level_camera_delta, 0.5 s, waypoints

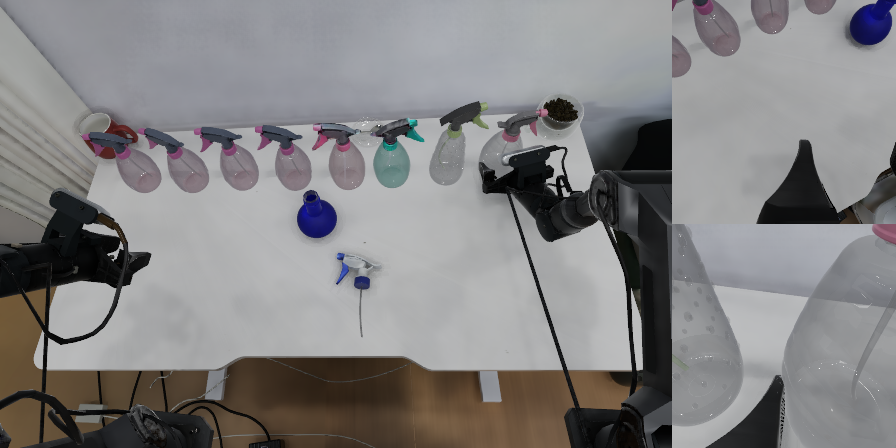R 289 806 560, -21 41 89, 97 0 23, 82. L -380 578 274, 26 83 50, 89 0 -46, 54. Camera 850, -8 88 47, 100 10 0

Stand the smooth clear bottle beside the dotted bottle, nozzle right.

R502509490500500499515 L500500500500500500501
